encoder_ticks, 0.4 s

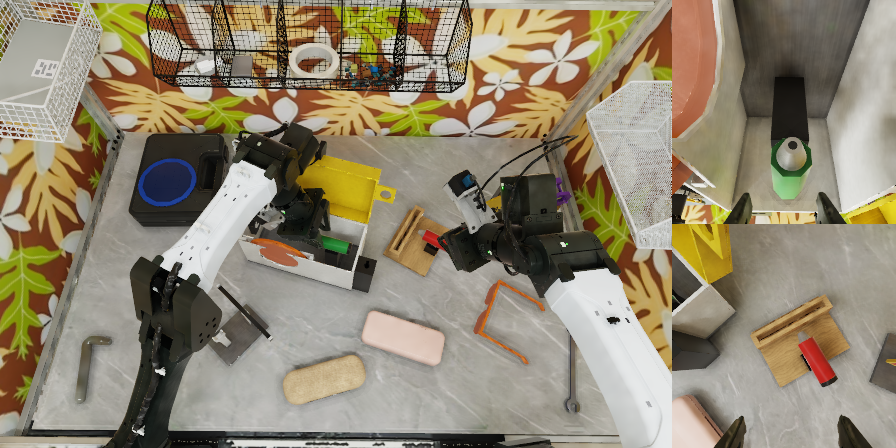R joints 7 85 74 -47 -12 -18, 369 -218 203, 49 28 -82, 49 -87 0, 54. L joints -27 141 140 -85 26 -102, 401 20 127, -14 -42 -90, 96 -27 -2, 37. Camera 66 -2 834, 46 -1 -89, 1 -100 1
2131,3014,2895,1515,1908,1841,54,1745,3653,3645,1077,2341,885,37

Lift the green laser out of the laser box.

2131,3014,2895,1515,1908,1841,54,1729,3638,3576,1152,2345,875,37
